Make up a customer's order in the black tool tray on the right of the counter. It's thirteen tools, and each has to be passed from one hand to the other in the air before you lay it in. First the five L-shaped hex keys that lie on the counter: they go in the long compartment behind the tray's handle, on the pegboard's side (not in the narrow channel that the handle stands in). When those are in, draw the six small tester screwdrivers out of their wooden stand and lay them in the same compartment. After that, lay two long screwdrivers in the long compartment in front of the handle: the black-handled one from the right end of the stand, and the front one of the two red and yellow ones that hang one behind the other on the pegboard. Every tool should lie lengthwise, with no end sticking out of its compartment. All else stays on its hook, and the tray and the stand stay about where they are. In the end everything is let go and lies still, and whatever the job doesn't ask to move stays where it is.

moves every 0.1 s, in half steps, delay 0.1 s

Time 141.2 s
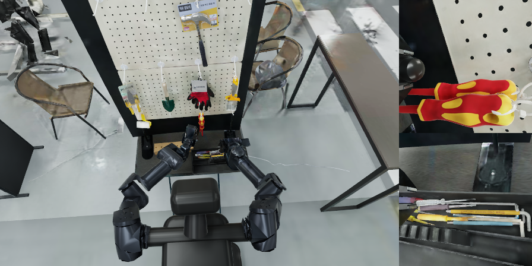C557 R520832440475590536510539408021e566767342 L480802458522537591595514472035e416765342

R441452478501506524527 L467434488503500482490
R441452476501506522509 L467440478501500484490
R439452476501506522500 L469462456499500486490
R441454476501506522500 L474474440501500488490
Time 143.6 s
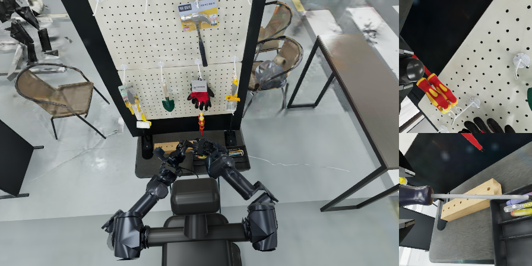C557 R479797425439565546472537411053e558776331 L469790428538508592568430478035e401780306

Re513492509 L509494491
Re515490511 L511492491
R504498502 L513492491498500496490
L513494491
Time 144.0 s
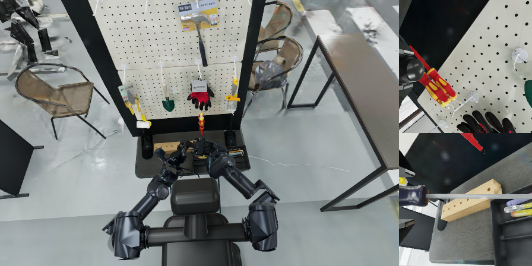C557 R480797425439564547472538412053e559775332 L471788427538507592567429478035e402781305

L508498495
L504500496
L502502498
hold
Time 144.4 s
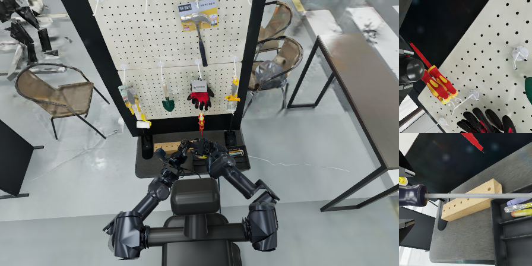C557 R479797425439564546472537412053e559775332 L472788426538507592567429478035e402781305

hold
hold
hold
hold
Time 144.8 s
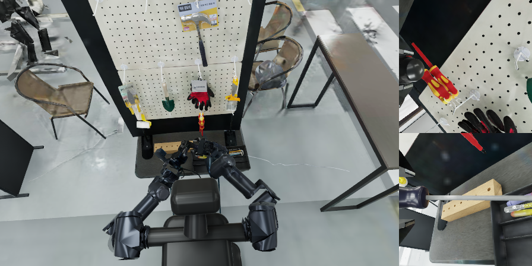C557 R480797425439564546472537412053e560775333 L472788426538508592566429478035e402781305

hold
hold
hold
R500500500500500500460
R500500500500500500460
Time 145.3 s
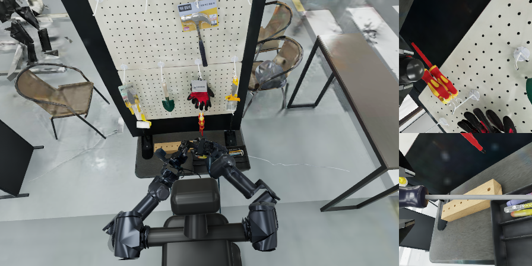C557 R480797425439564546472537412048e560775333 L472788426538507592566428478035e402781305

R500500500500500500460
R498502498498500500468
R498502498498500500468
R498500500500500500468
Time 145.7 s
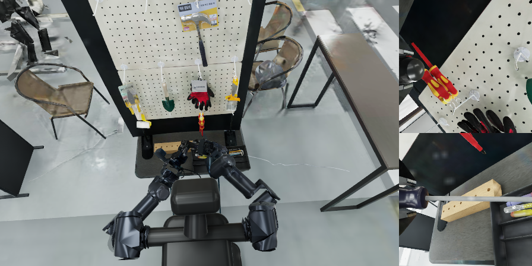C557 R480797425439564547472537412033e560775333 L472788426538508592566428478035e402781305

L500498498500500500514
L498498498500500500514
R508508500498498496490 L493492492500500502512
R518516501496498492490 L485488485
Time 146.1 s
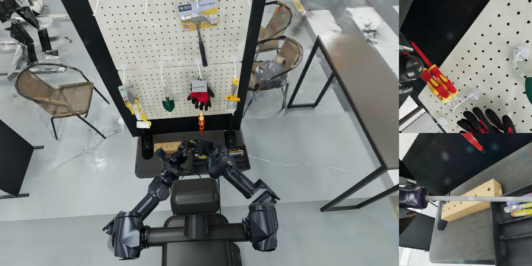C557 R479797425439565546473537411033e560775333 L472787426538507592566429478045e402781305

R534534502493498480490 L493484492501500512500
R542550501492498471490 L504480500501500520500
R540558498492496469490 L521472517504500526500
R537564492490496467490 L532468530506502530500
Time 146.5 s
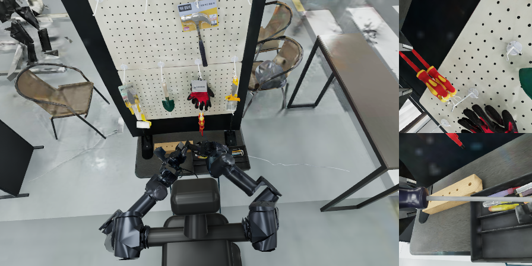C557 R486806424449576541480535409033e562773336 L471784425536511593574436479048e399779306

R524540497495498478490 L527482524503502520500
R522538497495496480490 L524482526503500520500
R532554496492496473490 L530486530502500528500
R526542498493498480490 L525480524503502518500
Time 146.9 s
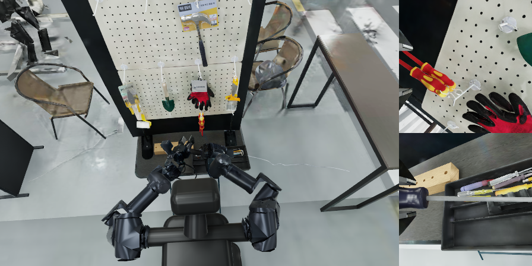C557 R491816422462586534489533406033e562770339 L476780431534515593584451477048e401777315

R524540497495498480490 L522480525503500520500
R530552496494496472490 L528486532502500528500
R520542495493496480490 L527480524503502518500
R520538497493498480490 L522482525503500520500
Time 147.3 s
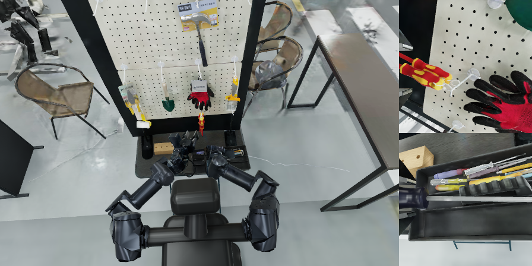C557 R496827420477593528496528404033e561768343 L481775436532518593591466476048e404774324

R528552496492496471490 L528488532502498530500
R520540495495496480490 L525484524503500520500
R514540499497498486490 L523492523503502518500
R516550501495498484490 L520508525503500524500
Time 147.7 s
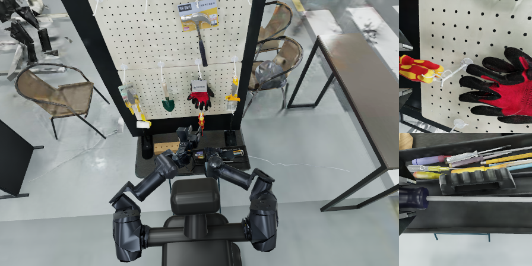C557 R501836419490597523502524403033e557767345 L486773441528521594595481475048e408771332

R514548499495498486490 L521502523503500520500
R508536504500498492490 L515508517501500514500
R504530508 L509514513501500512500
R502528502 L507516510499500510500
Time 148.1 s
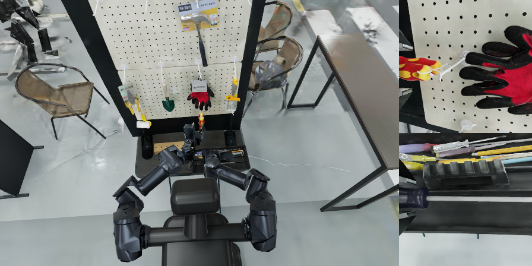C557 R503845419498598522506522403033e552767346 L489774446525523594597495475048e412768338

R500526500 L507514508500500508500
R500520500498502498490 L506510506
R502516502 L506510504500500504500
R500514504 L504510504500500506500
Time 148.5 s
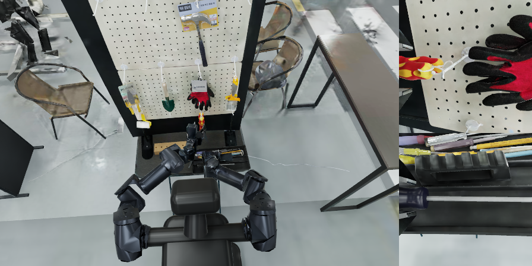C557 R503850419499598520505520402033e550768346 L490775447525523594597498475048e413767339

R502514504 L504508504e499488512
R500514504 L504510506500500506500e499488514
R500510502 L500506506
R500504500 L500504502
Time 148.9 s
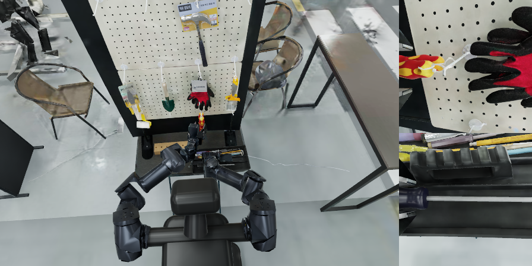C557 R503852419499598520505520402033e548768346 L491776448524524594597501475048e413766341

L500504500
L500506500
L500506500
L500504498
hold
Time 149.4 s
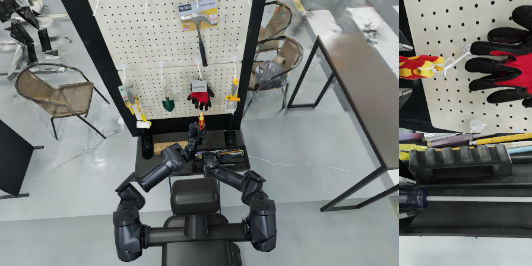C557 R503853419499598521505521402033e548768346 L491777448524524594597502475048e414765341

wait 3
R500500500500500500514 L504500508
R500500500500500500507 L505500516
R500500500500500500505 L508496533
L509492545
R500494498 L508490539
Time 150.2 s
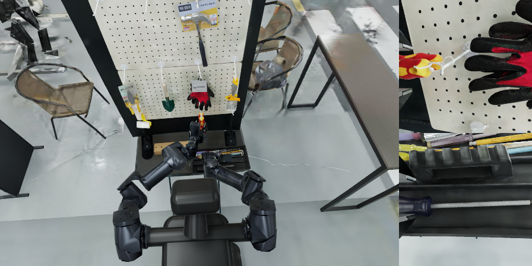C557 R504852419499598521505521402040e549768345 L493777453524525594597502475048e417764343

R500486498 L504490528
R502472494 L501492516500498498460
R504462492 L498494508500498498460e493484512
R502448496504500504500 L498496504500500498464e489484511
